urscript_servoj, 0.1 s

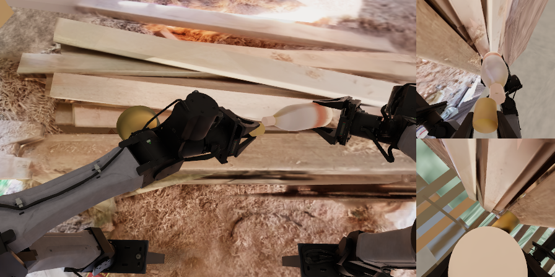R joints -18 89 47 -19 -67 69, 339 -239 140, 46 83 -33, -68 8 -73, 62. L joints -51 82 61 -7 12 -107, 256 -65 221, 38 -79 -49, 55 -24 80, 27. Camera -8 -5 763, 41 6 -91, 2 -100 -5
servoj([-0.3102, 1.5577, 0.8276, -0.3377, -1.1753, 1.2112]) # right
rq_move(83) # right
servoj([-0.8920, 1.4390, 1.0562, -0.1270, 0.2120, -1.8702]) # left
rq_move(180) # left

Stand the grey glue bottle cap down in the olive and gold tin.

servoj([-0.3102, 1.5577, 0.8277, -0.3377, -1.1731, 1.2112]) # right
rq_move(194) # right
servoj([-0.8761, 1.4607, 1.0854, -0.1019, 0.2287, -1.8545]) # left
rq_move(209) # left
